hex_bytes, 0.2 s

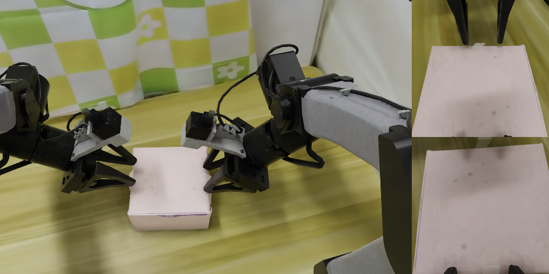R 8 648 378, -69 72 -3, 1 5 100, 40. L -121 633 379, 84 54 1, 1 0 -100, 36. Camera 726, 0 82 57, 100 0 0

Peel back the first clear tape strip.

81D80883F7FB81D8029218048018038027F87FE9B2
